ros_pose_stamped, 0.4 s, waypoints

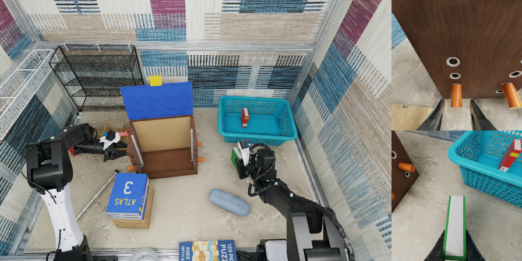R 361 -254 93, 78 29 -55, 35 -94 1, 20. L 426 225 83, 12 -92 -37, -99 -10 -7, 33. Camera -115 -61 876, 63 -1 -78, -2 -100 0
right_pose: {position: {x: 0.3607, y: -0.2543, z: 0.0925}, orientation: {x: -0.866, y: -0.162, z: -0.467, w: 0.079}}
right_gripper: {position: 0.0201}
left_pose: {position: {x: 0.4260, y: 0.2249, z: 0.0826}, orientation: {x: 0.600, y: -0.571, z: 0.435, w: 0.353}}
left_gripper: {position: 0.0329}

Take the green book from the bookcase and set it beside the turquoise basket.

right_pose: {position: {x: 0.3879, y: -0.2936, z: 0.0710}, orientation: {x: -0.849, y: -0.171, z: -0.491, w: 0.095}}
right_gripper: {position: 0.0000}
left_pose: {position: {x: 0.4263, y: 0.2254, z: 0.0816}, orientation: {x: 0.604, y: -0.570, z: 0.434, w: 0.350}}
left_gripper: {position: 0.0340}
